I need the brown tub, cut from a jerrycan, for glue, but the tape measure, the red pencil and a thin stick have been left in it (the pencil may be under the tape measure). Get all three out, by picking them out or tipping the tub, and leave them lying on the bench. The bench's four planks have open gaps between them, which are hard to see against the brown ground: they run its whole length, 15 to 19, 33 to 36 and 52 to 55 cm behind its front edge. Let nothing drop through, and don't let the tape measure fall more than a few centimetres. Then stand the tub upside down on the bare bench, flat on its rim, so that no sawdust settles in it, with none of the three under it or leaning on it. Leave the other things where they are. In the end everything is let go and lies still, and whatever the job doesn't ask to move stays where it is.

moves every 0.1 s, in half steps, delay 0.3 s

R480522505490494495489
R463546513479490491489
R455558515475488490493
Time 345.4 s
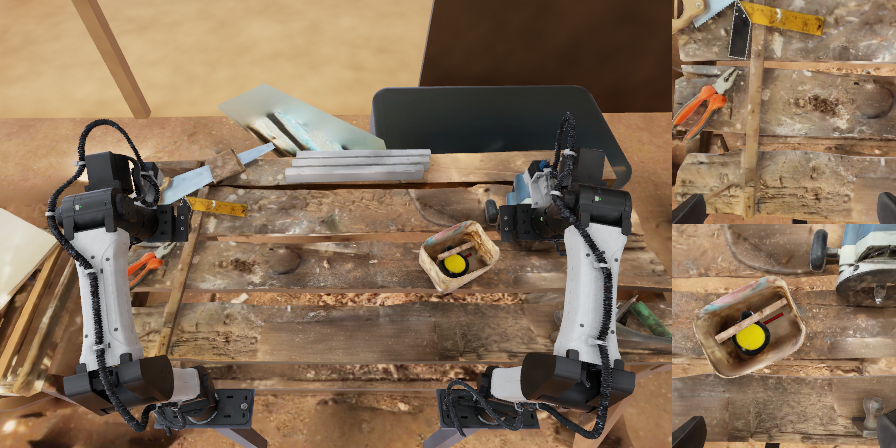C556 R594673366498588547600501502094 L415672365499588548600499504094

R457568515469490488487
R461568513469492484488
R463560511473494484494
R461564509471494484488
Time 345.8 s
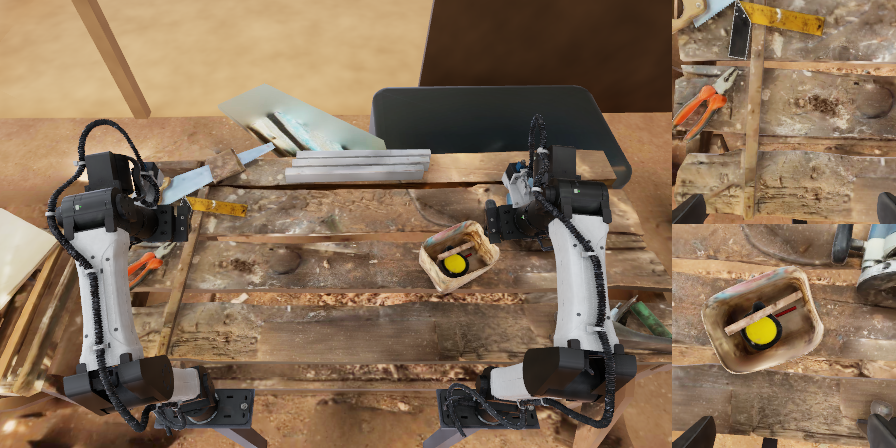C556 R587679368497592539599499511081 L415672365499588548600499504094

R460566507469494482488
R464562505471494482493
R462564505469492482487
R462560503469492482487
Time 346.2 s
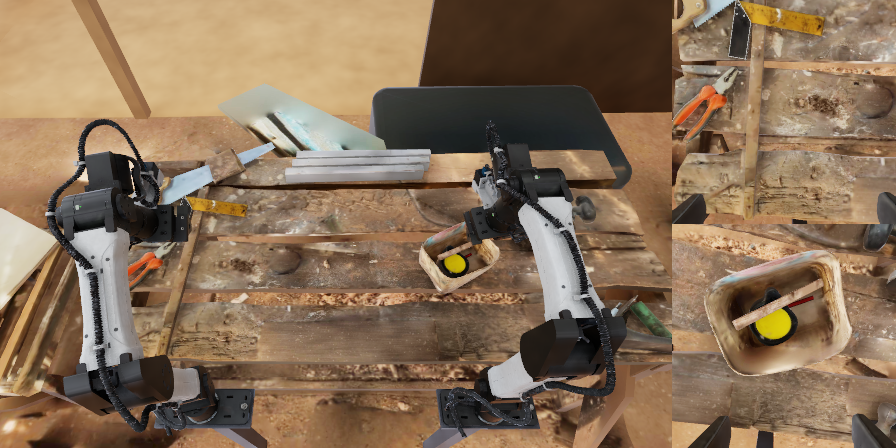C556 R578688372500597526598494519064 L415672365499588548600499504094

R464554503471492482494
R462552505469492482488
R464544503470492480488
R466540500471492482493
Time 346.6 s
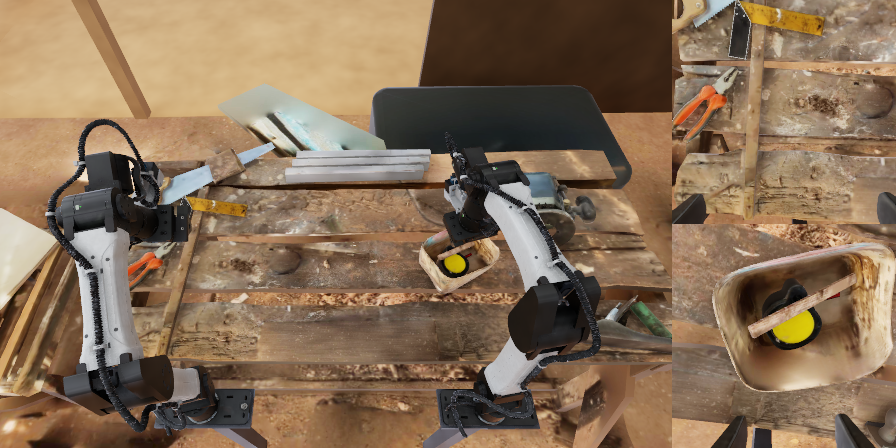C556 R570700375506599512596491528048 L415672365499588548600499504094

R481526489477494484500
R489520485477496486488
R493514484479496485488
R491516487479496485494
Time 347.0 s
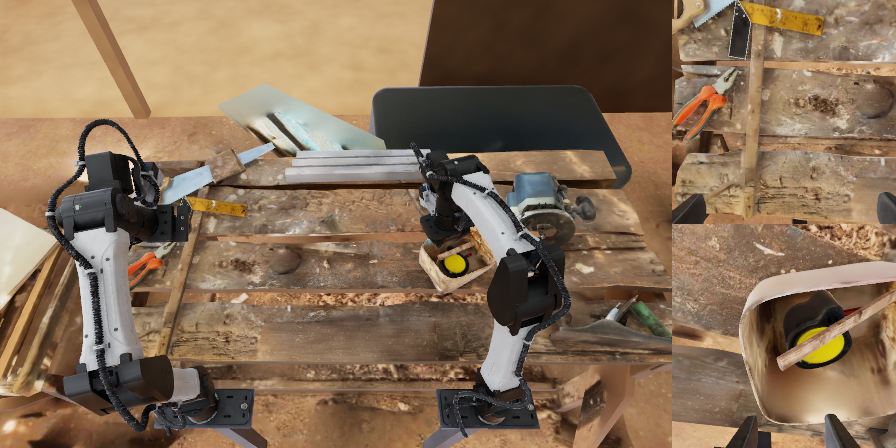C556 R562709379512599500593489536037 L415672365499588548600499504094

R491518483479496485500
R495514480479498487500
R499506482481498487500
R501504482483498487500
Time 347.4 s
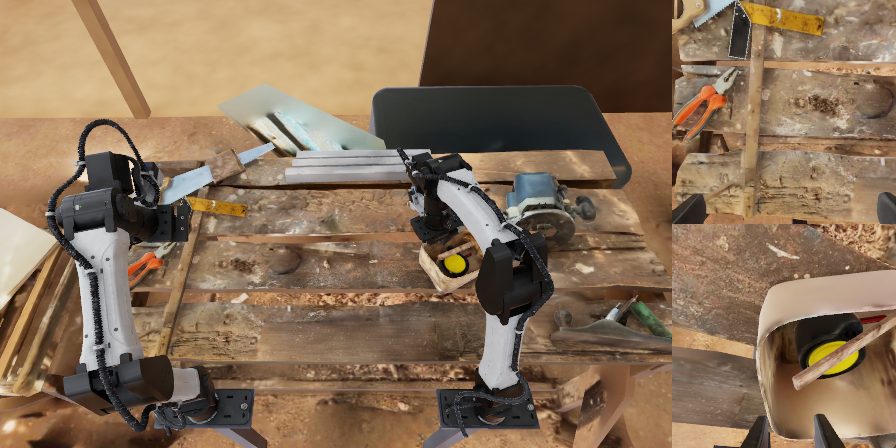C556 R559713380515599495591488540026 L415672365499588548600499504094

R501506480483498487500
R500508478481498487500
R503504480483498487500
R507500479485500489500
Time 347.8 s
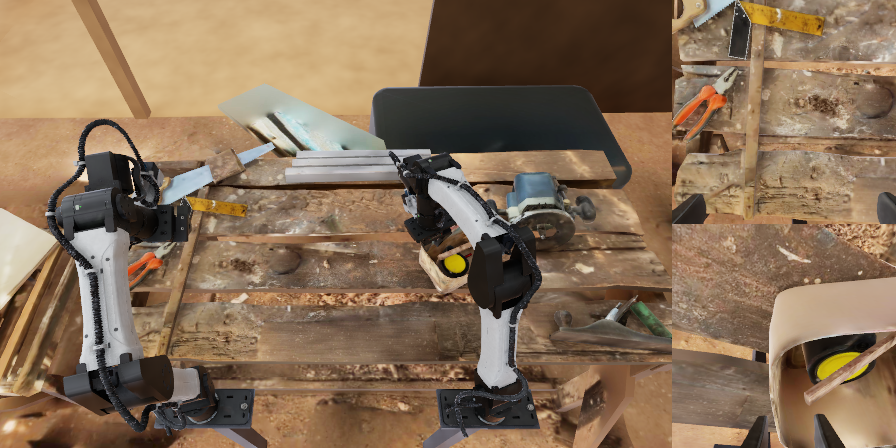C556 R556716381517598492590488542026 L415672365499588548600499504094

R510496477487500489500
R510492475487502491500
R510492477487502491500
R510492477487502491500
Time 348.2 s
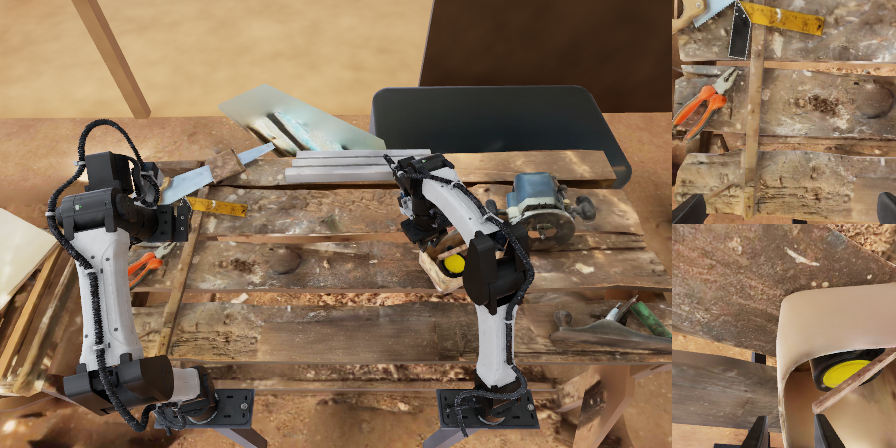C556 R555718381518598489589488543026 L415672365499588548600499504094

R510494477489500491500
R509498479489500493500
R507500483492500495500
R507500487494500496500
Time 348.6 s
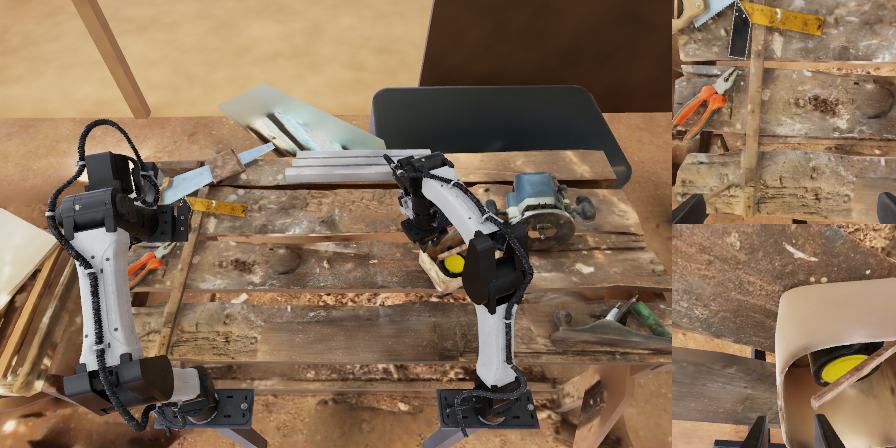C556 R556717381519597488589488543026 L415672365499588548600499504094

R505498488494500496500
R505496488
R505496488
R505496488
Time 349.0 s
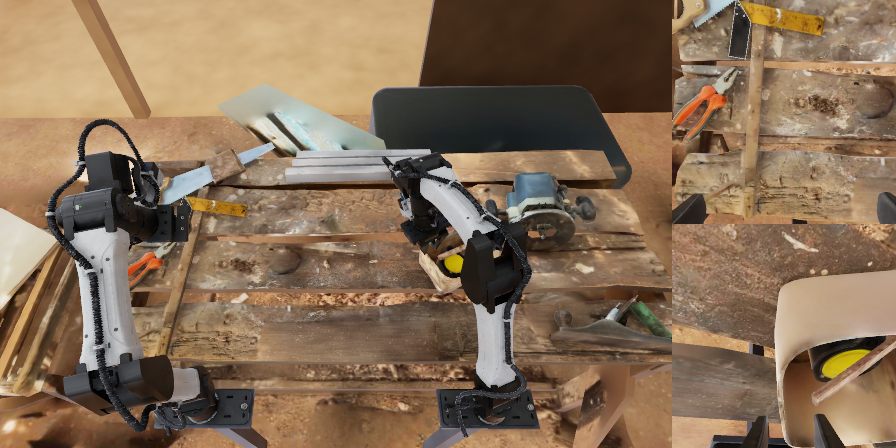C556 R556717380521597486589486543026 L415672365499588548600499504094

R505496488
R503496488
R505496488
R505496488494500498500
R505498486494500498500
R505498486494500498500
R505516484490500495500
R505530480487500493500
R504542478485500491500
R505540480487500491500
R505538486489502493500
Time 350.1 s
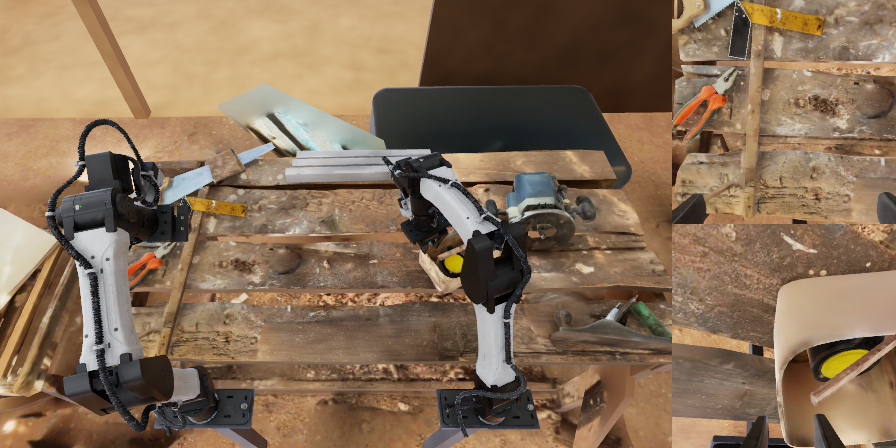C556 R556718380522597486589486543026 L415672365499588548600499504094

R505532492492502495500
R506532494492502495500
R504532496492502495500
R504530496492502495500
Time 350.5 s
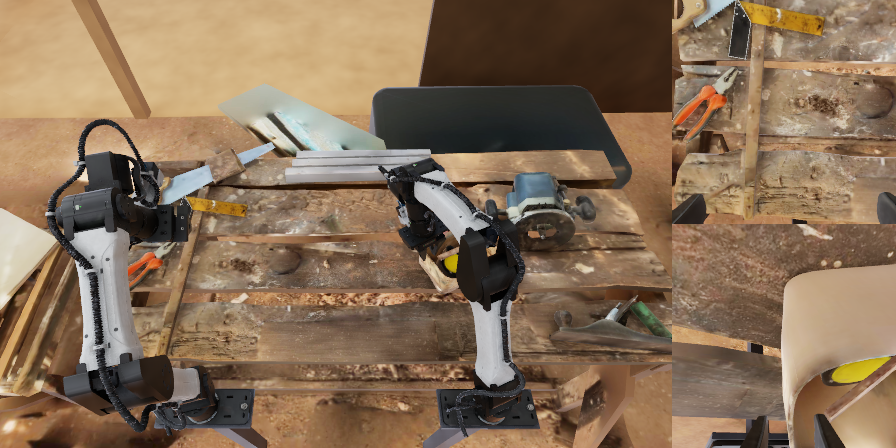C556 R556722378525595481588486544026 L415672365499588548600499504094

R504528496494502494500
R504522496496502496500
R504514496
R502512496
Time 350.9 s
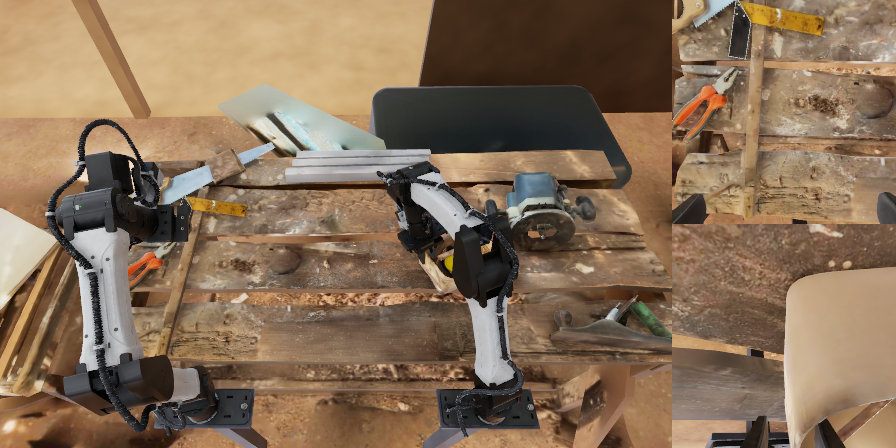C556 R556726377527593476588486544026 L415672365499588548600499504094

R502512496
R502512498
R502512496
R502512496
R502510498
R500508502
R498506504
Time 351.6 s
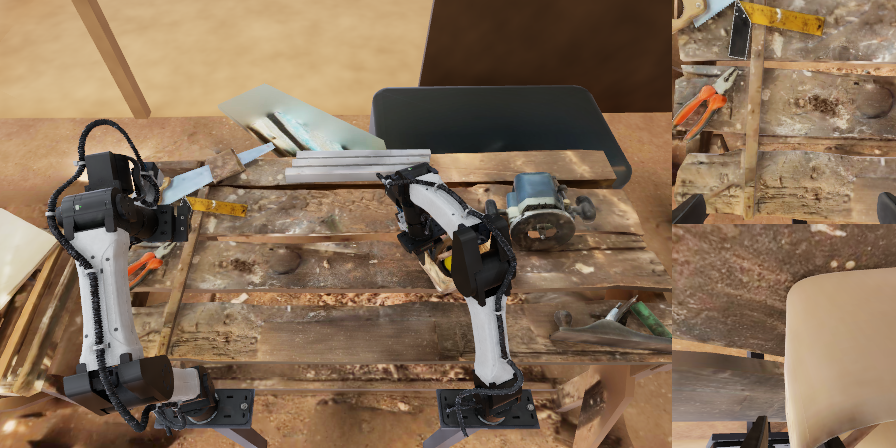C556 R556727377528593475589485544026 L415672365499588548600499504094

R498504504
R498504506
R497502508
R497502508
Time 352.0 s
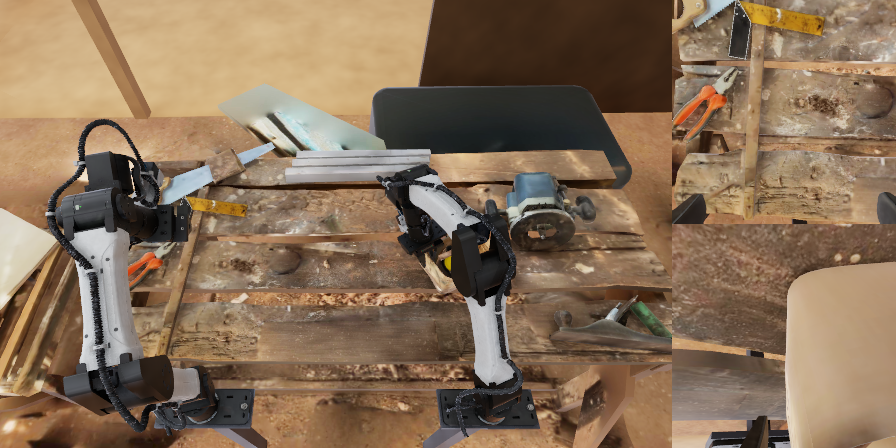C556 R557728376528592474589485544026 L415672365499588548600499504094

R497502508
R497502508
R497502508
R497502508
R497502508502500502475
R497502508502500502475
R496500506502500502492
R492502505
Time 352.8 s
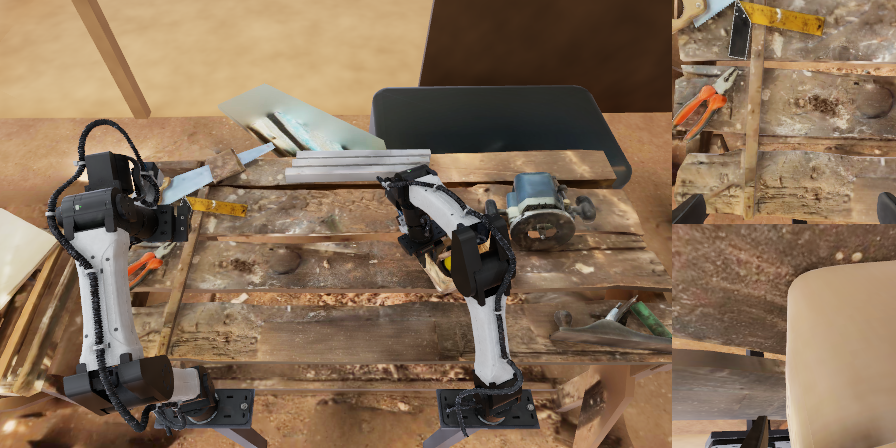C556 R557728376529592474588485544017 L415672365499588548600499504094

R492502505
R492502505
R492480503513500509497
R492460501525500512497
R486438499537496517497
R480420499550494522497
R466404504556490524497
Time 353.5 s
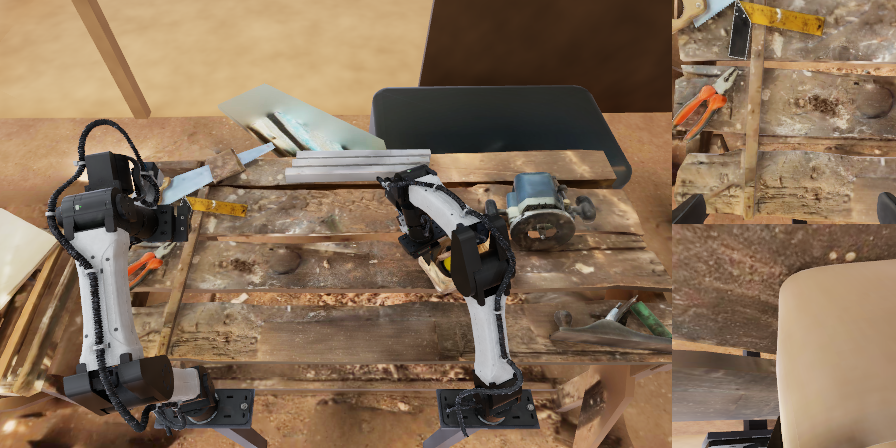C556 R558728376530592474588484545004 L415672365499588548600499504094

R461396511562488524497
R475416518551490516497
R491442519539496509497
R506462522526500504497
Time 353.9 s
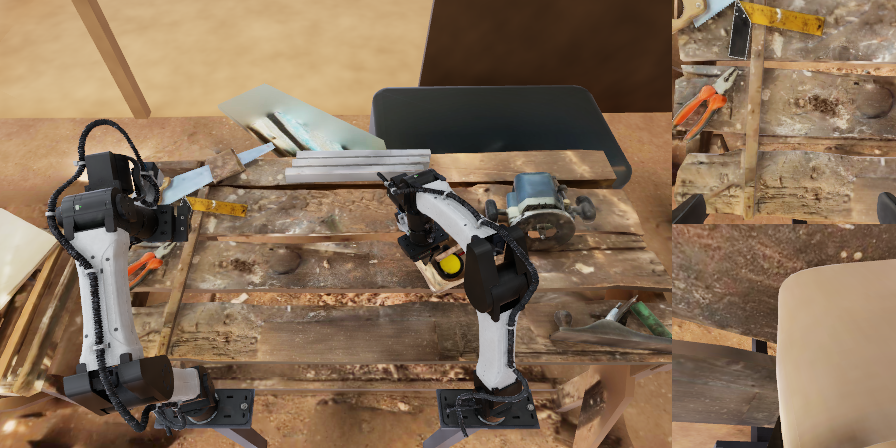C556 R552720373519598491588487545004 L415672365499588548600499504094

R510470521522502500497
R510466521522502500497
R510466521522500500497
R509466519522500500497
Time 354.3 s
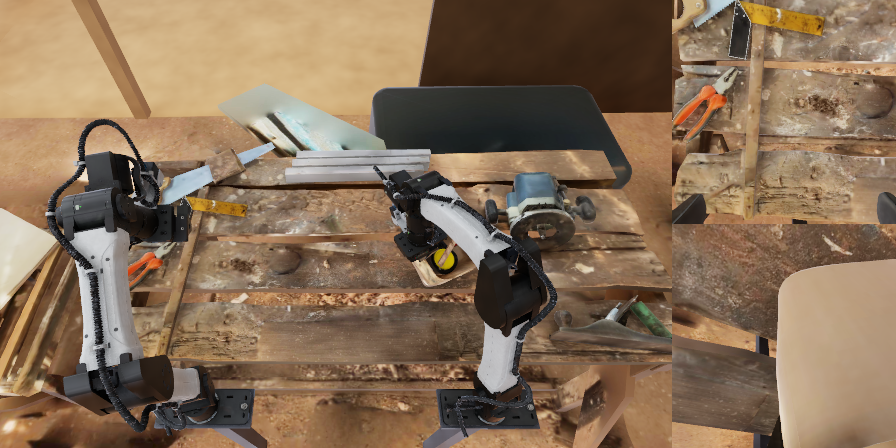C556 R550717373515599498588487546004 L415672365499588548600499504094

R509468515520500499497
R509476513514500497497
R509490509508500495497
R505500508
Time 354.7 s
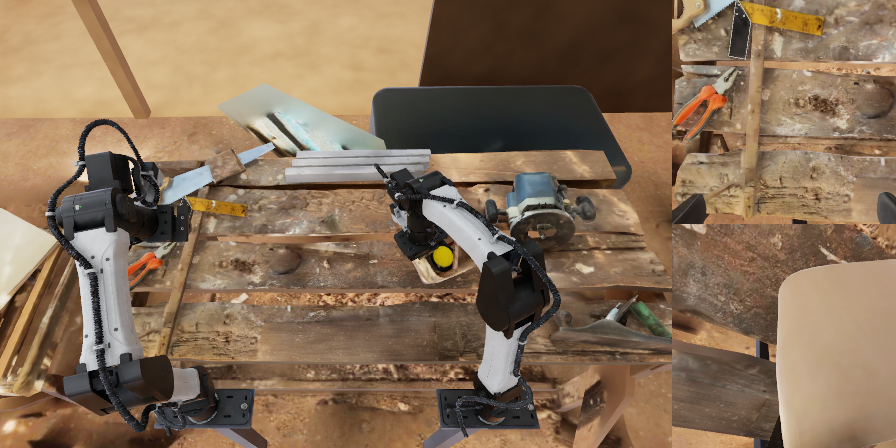C556 R550715374513599503588487546004 L415672365499588548600499504094

R500504504
R500504504
R498504504
R498504502
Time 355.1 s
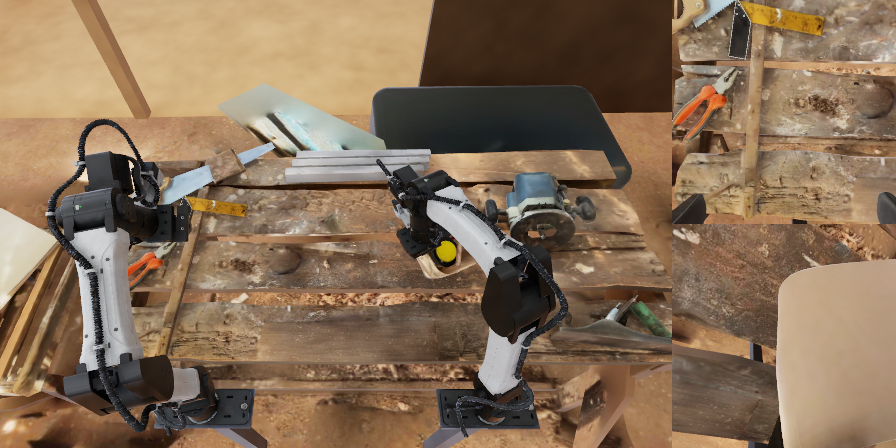C556 R551712375515599508588483545004 L415672365499588548600499504094

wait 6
R470500498504490504497
R439496494509482507497
R435496495511480507497
R419494492513474511497
R415492492515474515497
